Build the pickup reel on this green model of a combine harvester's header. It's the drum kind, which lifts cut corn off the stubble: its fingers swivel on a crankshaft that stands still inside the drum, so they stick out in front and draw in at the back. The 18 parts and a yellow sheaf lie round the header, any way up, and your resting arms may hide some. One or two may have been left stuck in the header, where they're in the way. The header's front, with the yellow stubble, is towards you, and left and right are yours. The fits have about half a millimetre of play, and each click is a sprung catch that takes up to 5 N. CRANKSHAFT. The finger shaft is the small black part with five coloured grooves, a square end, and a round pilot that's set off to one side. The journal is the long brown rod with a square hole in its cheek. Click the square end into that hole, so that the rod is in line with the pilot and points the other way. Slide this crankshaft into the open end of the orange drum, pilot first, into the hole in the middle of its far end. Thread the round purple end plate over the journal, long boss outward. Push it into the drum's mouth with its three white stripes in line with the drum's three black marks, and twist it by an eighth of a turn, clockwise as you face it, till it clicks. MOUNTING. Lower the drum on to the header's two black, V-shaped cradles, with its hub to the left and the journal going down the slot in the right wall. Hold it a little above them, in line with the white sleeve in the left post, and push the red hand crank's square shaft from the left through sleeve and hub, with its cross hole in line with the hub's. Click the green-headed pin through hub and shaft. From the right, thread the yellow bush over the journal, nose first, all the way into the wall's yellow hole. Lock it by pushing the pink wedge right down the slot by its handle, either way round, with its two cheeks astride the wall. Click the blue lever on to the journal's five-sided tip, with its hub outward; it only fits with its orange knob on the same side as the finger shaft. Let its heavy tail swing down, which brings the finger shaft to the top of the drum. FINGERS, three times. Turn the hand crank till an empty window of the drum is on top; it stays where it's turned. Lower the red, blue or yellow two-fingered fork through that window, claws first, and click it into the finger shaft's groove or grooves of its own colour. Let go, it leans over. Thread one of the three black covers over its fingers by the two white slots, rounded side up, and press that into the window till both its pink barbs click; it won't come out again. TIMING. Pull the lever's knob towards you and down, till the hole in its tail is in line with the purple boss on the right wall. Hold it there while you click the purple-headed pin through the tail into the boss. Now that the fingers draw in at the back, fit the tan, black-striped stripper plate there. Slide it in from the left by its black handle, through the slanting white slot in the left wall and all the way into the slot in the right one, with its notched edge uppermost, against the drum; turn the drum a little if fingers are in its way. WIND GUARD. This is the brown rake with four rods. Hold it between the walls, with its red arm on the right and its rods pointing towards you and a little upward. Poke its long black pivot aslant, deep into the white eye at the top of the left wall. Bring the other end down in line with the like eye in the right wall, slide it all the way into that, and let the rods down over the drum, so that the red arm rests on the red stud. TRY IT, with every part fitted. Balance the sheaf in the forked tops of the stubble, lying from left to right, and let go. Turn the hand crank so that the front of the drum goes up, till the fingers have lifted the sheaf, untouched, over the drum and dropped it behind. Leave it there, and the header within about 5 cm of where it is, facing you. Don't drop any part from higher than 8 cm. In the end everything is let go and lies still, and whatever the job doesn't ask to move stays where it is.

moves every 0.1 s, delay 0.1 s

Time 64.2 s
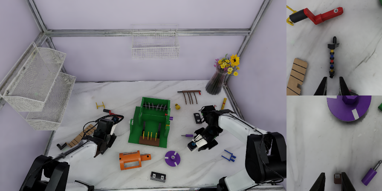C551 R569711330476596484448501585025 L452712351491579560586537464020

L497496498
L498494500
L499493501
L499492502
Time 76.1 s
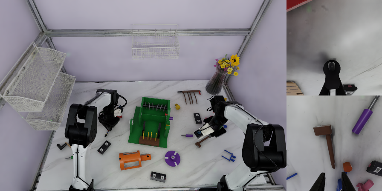C551 R589712350498600500458500591025 L453718360491597479586497449009

R499518495498503499500
R498518494
R498518494
R498516493
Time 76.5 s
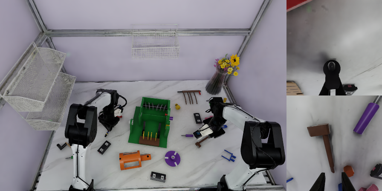C551 R589716350499600499460500592025 L453718360491597479586497449009

R498514493
R498514493
R498513493
R498513493
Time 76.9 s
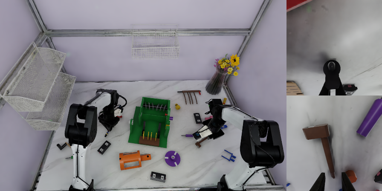C551 R589719350499600500460500592025 L453718360491597479586497449009

R498512493
R498510492
R498508492
R498507492
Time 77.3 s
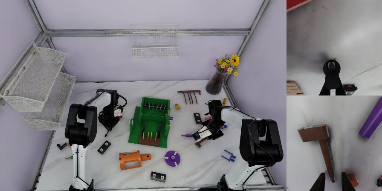C551 R589721350499600500460499592025 L453718360491597479586497449009

R498507491
R498506491
R498506490497501500500
R498505492
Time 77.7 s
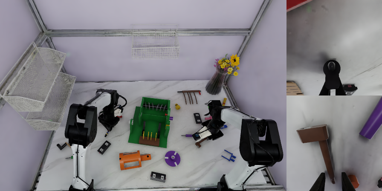C551 R589721349499600499461500592025 L453718360491597479586497449009

R498503495
R498501498
hold
hold
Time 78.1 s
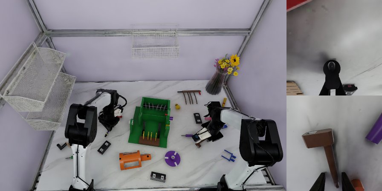C551 R589722348499600498461501592025 L453718360491597479586497449009

hold
hold
R500500500500500500475
R500500500500500500475
R500500500500500500490
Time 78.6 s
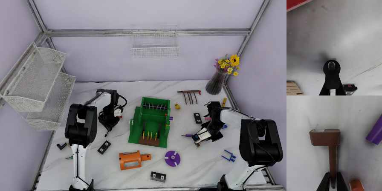C551 R589722348499600498461502592009 L453718360491597479586497449009

R500500500500499501491
R500500500500499501491
R499500500500499501491
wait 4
R499493500 L500493500
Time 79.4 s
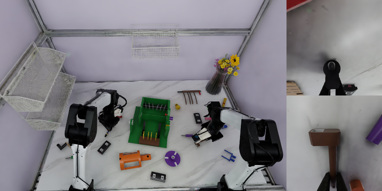C551 R589722348499600498461502592009 L453718360491597479586497449009

R500485500 L500486500
R496474501501503501491 L505474500501499499491
R492463503502506502491 L510462500502497498491
R483459507505511503491 L521458497506494493491
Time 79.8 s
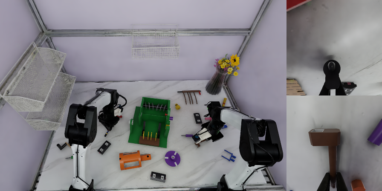C551 R589719347499600496462503592009 L453715361491597479586497449009

R476461508506516505491 L531458492507490490491
R474470505504517505491 L535466487507489489491
R474473503503519507491 L538471483505489487491
R473472504504521507491 L538476481504488486491
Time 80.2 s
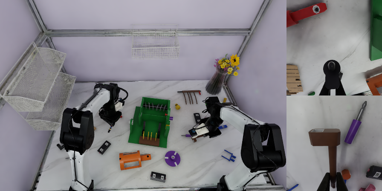C551 R582713349496600500471499596009 L460703360500599488589495454009

R474470505505521507491 L537477486504488485491
R472468506506521508491 L540474488505487484491
R471468505505522509491 L541472489505487482491
R473469504504521510491 L539474488504488483491
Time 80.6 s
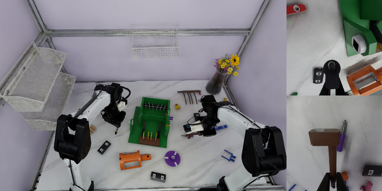C551 R574707349490599504490495599009 L471695354515599493592484464009

R470468503504521511491 L540473490503489481491
R469467502504522512491 L542472493503489479491
R471469501503520511491 L538477496501491481491
R470468500503521512491 L540476499501491479491
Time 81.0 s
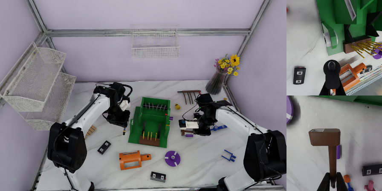C551 R565702348484598506507495600009 L481687350531595498591470472009

R469468499502522513491 L543474503500491478491
R473471500502519511491 L538476504500493480491
R471471499501520513491 L540473507500494479491
R469471498501521514491 L542469511500494477491
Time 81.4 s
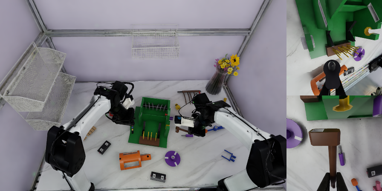C551 R558698346478597508524498597009 L490682350546589500587455479009

R472472498501518513491 L538469513501495479491
R469472497500519514491 L541464516501497477491
R468473495499521515491 L543462518500498475491
R473475497500518514491 L537469515500499479491
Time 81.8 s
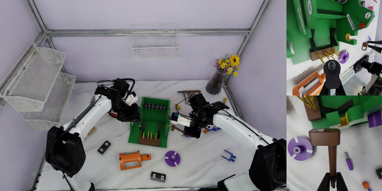C551 R550694343471595507540505592009 L499674353561579502578440484009

R470475495499519515491 L534476514498500481491
R468477493497521517491 L532480512497500483491
R463479488494522518491 L530481512498501484491
R462479485492522519491 L527481511499501486491
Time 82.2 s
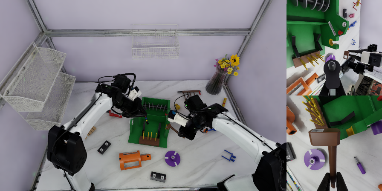C551 R542691338463592508554515583009 L505668355572570502569429487009

R463478485491523520491 L521485509500502489491
R464478484490523520491 L517489508501502492491
R473480491493518516491 L513493507501502494491
R475480493494516515491 L512495506501502495491
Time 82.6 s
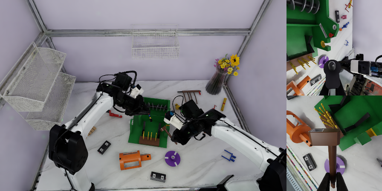C551 R533688331453588505565531569009 L508665356575566501565425488009

R476480495494514514491 L511496506501501495491
R476480492495513514491 L511496506501501495491
R481481495497510512491 L509497506501501496491
R483480502499508510491 L506497504
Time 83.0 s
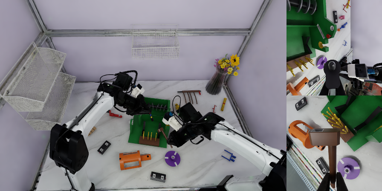C551 R528687328448586503570540559009 L509665357577564501563424488009

R485479508500506509491 L503498503
R484478511502505509491
R483478512503504508491
R484477515504503508491
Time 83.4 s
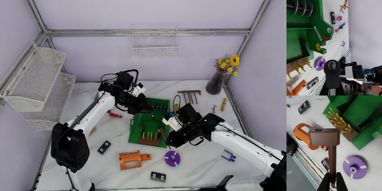C551 R527686327446584502572545552009 L510664358579562501561422487009

R484477516505502507491
R485477517505501507491
R487479516505501507491
R489480513505501506491
